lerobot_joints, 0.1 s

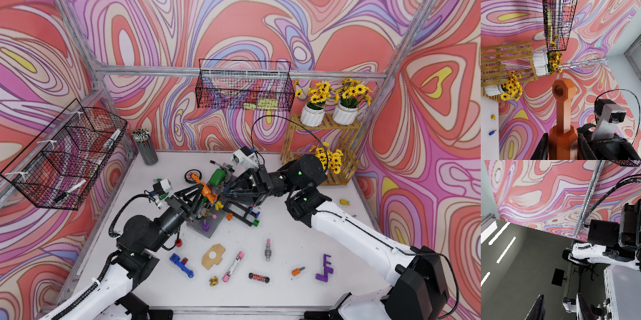R joints 36 84 68 39 -72 100, 195 35 418, -33 93 13, 16 19 -97, 26. L joints -29 50 24 39 10 -87, 274 119 318, 75 -62 23, -24 7 97, 22. Camera -90 15 818, 70 -1 -72, 0 -100 2
{"right_j1.pos": 36.5, "right_j2.pos": 83.8, "right_j3.pos": 68.2, "right_j4.pos": 38.9, "right_j5.pos": -71.7, "right_j6.pos": 99.8, "right_grip.pos": 28, "left_j1.pos": -29.4, "left_j2.pos": 49.8, "left_j3.pos": 24.4, "left_j4.pos": 39.0, "left_j5.pos": 10.3, "left_j6.pos": -87.2, "left_grip.pos": 24}

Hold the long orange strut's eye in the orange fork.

{"right_j1.pos": 36.5, "right_j2.pos": 83.8, "right_j3.pos": 68.1, "right_j4.pos": 38.9, "right_j5.pos": -71.7, "right_j6.pos": 99.8, "right_grip.pos": 27, "left_j1.pos": -32.3, "left_j2.pos": 50.6, "left_j3.pos": 24.6, "left_j4.pos": 52.4, "left_j5.pos": 10.9, "left_j6.pos": -89.9, "left_grip.pos": 0}
